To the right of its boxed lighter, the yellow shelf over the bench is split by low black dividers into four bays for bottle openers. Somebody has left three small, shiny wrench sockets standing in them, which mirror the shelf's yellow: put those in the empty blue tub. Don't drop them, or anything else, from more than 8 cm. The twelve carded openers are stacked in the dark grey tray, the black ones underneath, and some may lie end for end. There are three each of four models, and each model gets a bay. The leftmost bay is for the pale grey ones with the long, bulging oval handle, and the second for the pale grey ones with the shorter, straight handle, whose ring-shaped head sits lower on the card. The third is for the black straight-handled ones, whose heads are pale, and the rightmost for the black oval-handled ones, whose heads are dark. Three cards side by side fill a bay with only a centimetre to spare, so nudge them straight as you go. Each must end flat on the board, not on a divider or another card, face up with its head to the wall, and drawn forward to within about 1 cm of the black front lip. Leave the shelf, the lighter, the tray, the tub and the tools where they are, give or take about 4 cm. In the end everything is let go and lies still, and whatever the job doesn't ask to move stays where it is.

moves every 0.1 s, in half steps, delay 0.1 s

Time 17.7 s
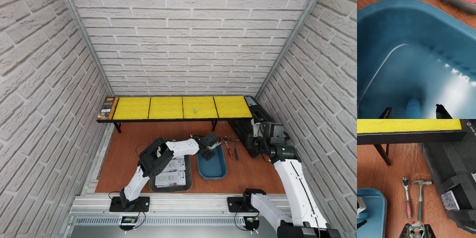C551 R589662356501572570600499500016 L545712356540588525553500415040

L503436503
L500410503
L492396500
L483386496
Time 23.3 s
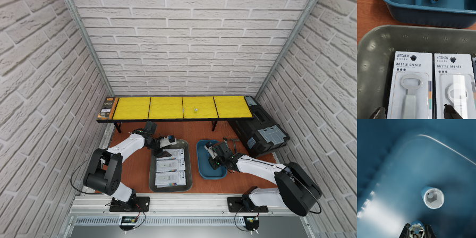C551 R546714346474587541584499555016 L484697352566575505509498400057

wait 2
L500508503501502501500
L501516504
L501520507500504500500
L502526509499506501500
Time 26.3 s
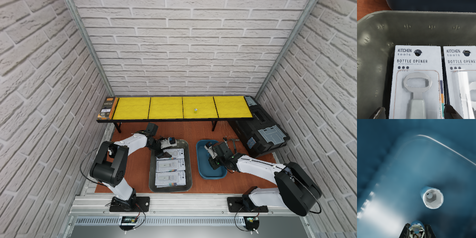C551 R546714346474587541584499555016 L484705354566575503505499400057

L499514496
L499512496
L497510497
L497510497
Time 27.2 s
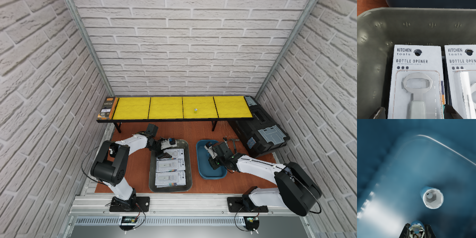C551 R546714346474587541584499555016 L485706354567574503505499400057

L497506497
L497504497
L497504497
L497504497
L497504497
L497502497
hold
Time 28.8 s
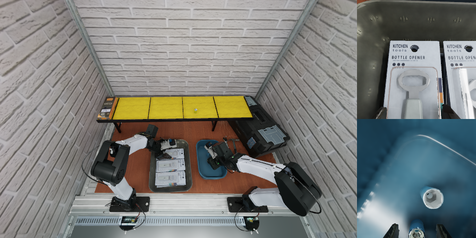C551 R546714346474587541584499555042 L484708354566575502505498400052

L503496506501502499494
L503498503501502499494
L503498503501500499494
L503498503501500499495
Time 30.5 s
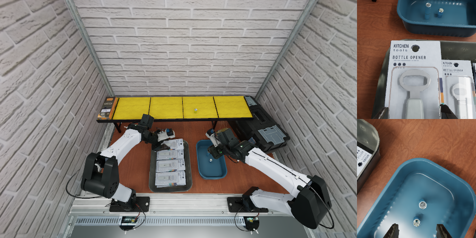C551 R542681352470583547584499555042 L480682357567573513517503401049

R508394533497514497500 L427418493489444502500
R506396543499516499500 L427414496491442502500
R507398550500518500500 L427412496491442502500
R507396556503520500500 L427414496491442502500
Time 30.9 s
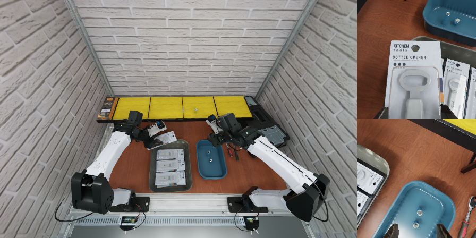C551 R540663359470581551585499552042 L470670357562574527539501408049

R498426561503518500500 L434426495491446502500
R494454565503518500500 L439440495493452501500
R492480569500518500500 L446448494493456501500
R502492550499514499500 L459466494494466503500
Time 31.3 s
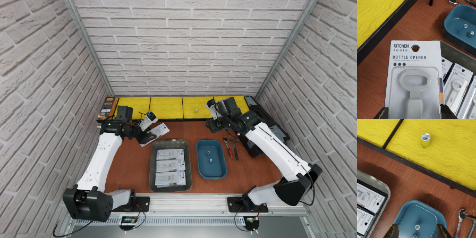C551 R535649372472578556589499546042 L461657359553574541562499422049

R496498555501514501500 L463468501496468501500
R490502563504514502500 L460470506499466501500
R479504581508514503500 L452462516500462503500
R485504570508512503500 L461468513501468501500
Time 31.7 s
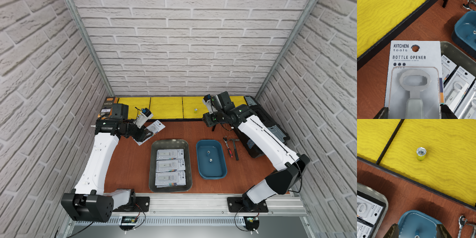C551 R532650380474578557591499543042 L456652360546575547572498431049

R482506570510512505500 L462474521501468501500
R479502575512514508500 L460486528499464501500
R470504589515514508500 L457484539499460501500
R471510585514514506500 L451488560501452501500
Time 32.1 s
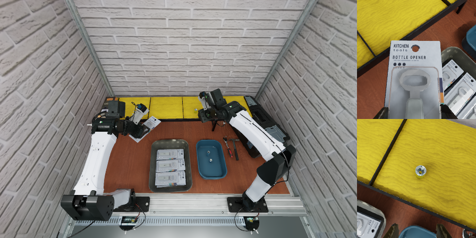C551 R527653390475576560592499539042 L452650363540576552581497441049

R475512574511514506500 L446492578503448503500
R487500552511512506500 L454492568505456503500
R497488535511510506500 L454494574508454503500
R503484521510508505500 L453492580511452503500
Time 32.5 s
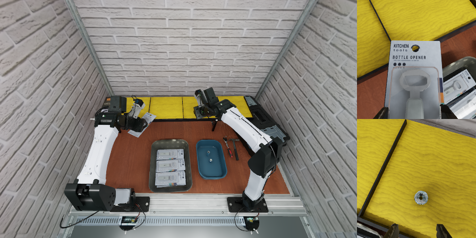C551 R524657397477575562593499536042 L447652372529579555591496458049

R505486517508506503500 L458488576511458503500
R505488514505506503500 L457490584511456503500
R504490513505504503500 L456490588513452502500
R505490512504504502500 L459486577514456504500
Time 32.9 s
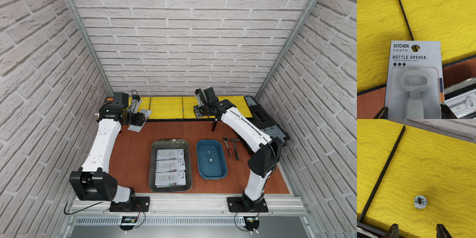C551 R524656398477574564594499535042 L442654381518579558596497474049

R502492509 L463490582514456504500
R503496506 L467492586514454504500
L473488578514460504500
R501506501 L482496576514470504500
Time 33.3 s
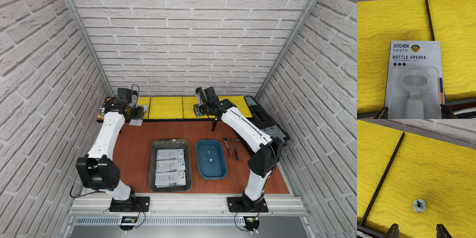C551 R524654399477572566594499534042 L438657394505579561600498494049

R500506500 L488498570513480502500
R500506500 L494496568514486504500
R500504500 L497494562513490502500
L499492552511492503500
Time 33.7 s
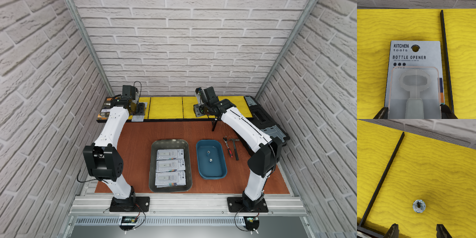C551 R524655399477572565594499534042 L438661402501579561600499499049

L498484540512494505500
L498482534512494505500
L498484528511494503500
L498486531511494503500
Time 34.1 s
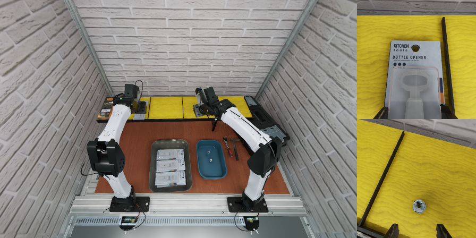C551 R524655399477572565594499534042 L438662406501579561600499500049

L498488531511494503500
L498490531511494503500
L500488533511494503500
L498486528511494503500
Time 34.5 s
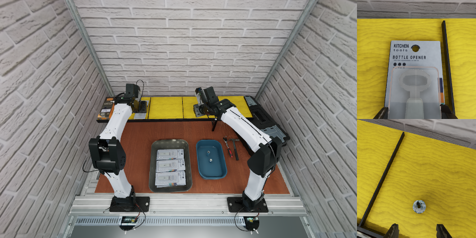C551 R524655399477572565594499534042 L438664409501579561600499500049

L497482524511494503500
L496480517511494503500
L496478517511494503500
L495478515511494503500
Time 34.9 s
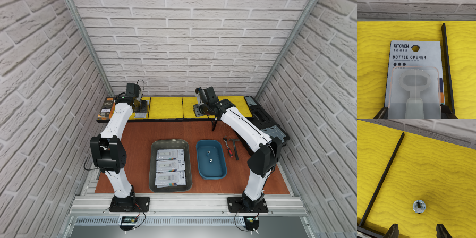C551 R524655399477572565594499534042 L439664410501579561600499500049

L495480515511494503500
L496482514508494503500
L497486508507496502500
L498490504
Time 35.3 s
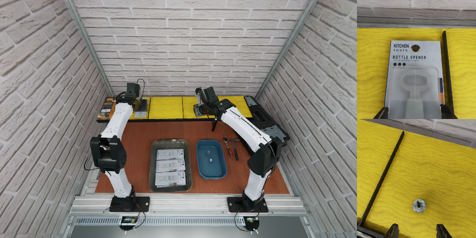C551 R524655399477572565594499534042 L438662412499576565600500502049

hold
hold
L500504497
L500504497
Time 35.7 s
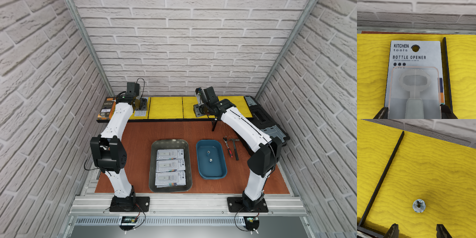C551 R524655399477572565594499534042 L438661412498576565600500503049

L500504497
L500504497
L500504497
L500504497
L500504497
L500504497
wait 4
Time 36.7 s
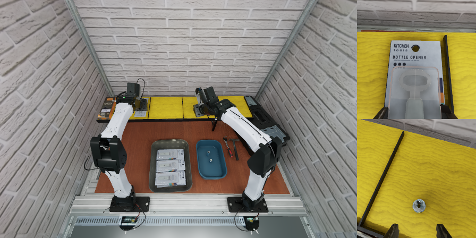C551 R524655399477572565594499534042 L438662412498576565600500503049

L506514497501500501500
L513534496503498503500
L512528495
L508502500507498502500
R498516510 L506498500
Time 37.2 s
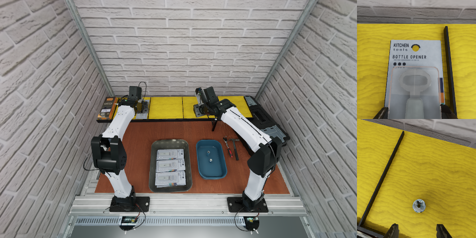C551 R524655399477572565594499534042 L440666411498575566600501502049

R498528518 L504498499
R497538524 L506498497
R497542524 L507498496
R496540520 L506498495
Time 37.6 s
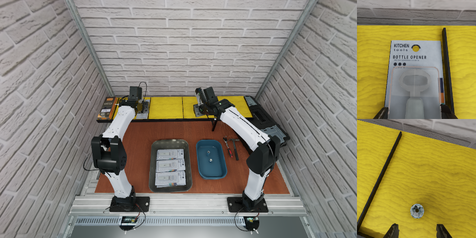C551 R524658402478572565595499533042 L440666412498575566600501502049

R492534515 L504496496
R492528512 L503498495
R494528511 L503496495
R495530512 L503498495
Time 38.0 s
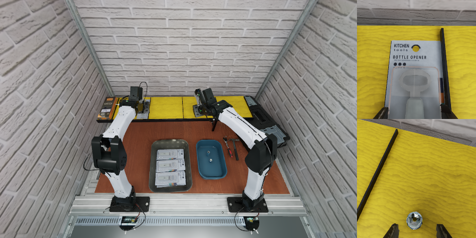C551 R524661404478572566595499532042 L440666412498575566600501502049

R495532512 L503496495
R494530508 L503498495
R496524504 L503498495
R496518501 L502498496
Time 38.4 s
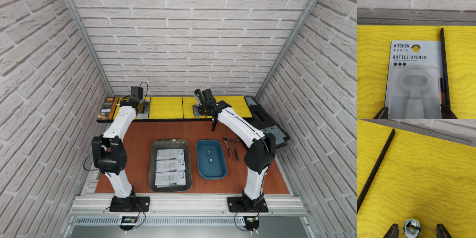C551 R524663406479572566595499532042 L441666411496575566600502503049

R496516498 L503498497
R497516500 L503498497
R496518498
R497514500
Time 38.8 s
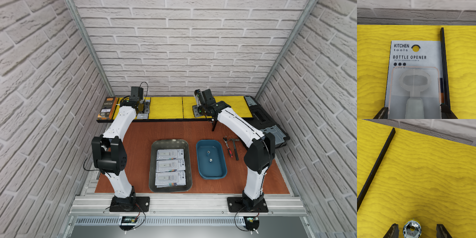C551 R524664406478572566595499533042 L441666411496575566600502504049

R497508500
hold
hold
hold
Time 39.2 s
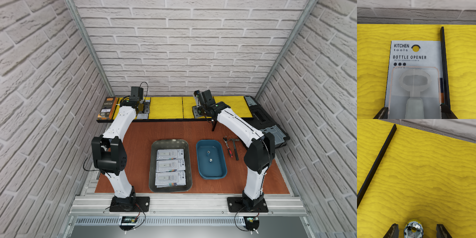C551 R523665406478572566594499533042 L441666411496575566600502504049

hold
R501502499500502500495 L501498501500500500514
R501502499500502500495 L500498500500500500510
R501500499500502500494 L499498501500500500505
